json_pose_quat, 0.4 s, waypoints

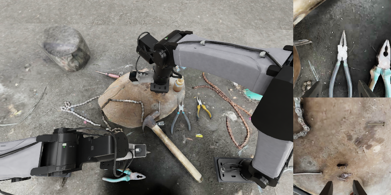R 302 -50 308, 5 6 -100, 100 -7 5, 30. L 52 65 295, 4 -40 -91, -100 -4 -3, 55. Camera 37 -12 808, 40 1 -92, 3 -100 0
{"right": {"position": [0.302, -0.050, 0.308], "rotation": [0.004, -0.732, -0.680, -0.038], "gripper": 0.030}, "left": {"position": [0.052, 0.065, 0.295], "rotation": [0.133, 0.702, -0.682, 0.157], "gripper": 0.055}}

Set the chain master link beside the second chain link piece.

{"right": {"position": [0.304, -0.047, 0.265], "rotation": [0.002, -0.727, -0.686, 0.006], "gripper": 0.034}, "left": {"position": [0.052, 0.066, 0.295]}}
